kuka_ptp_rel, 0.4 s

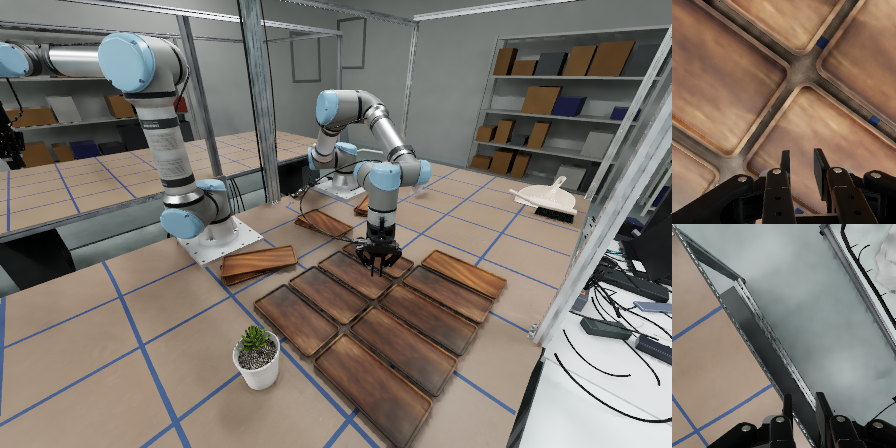R joints -49 -89 88 -89 -89 -19, -286 -799 349, 0 -1 -100, -86 50 -1, 22. L joints -122 -138 -63 -66 90 22, 605 -153 63, 0 0 -100, -79 -61 0, 22. Camera 958 -691 592, -61 62 -50, 72 70 0

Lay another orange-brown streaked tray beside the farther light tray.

R: GRIP(22.3)
L: PTP_REL {A1 -9.73, A2 0.61, A3 -0.36, A4 -0.94, A5 -0.15, A6 10.22}
L: GRIP(21.8)
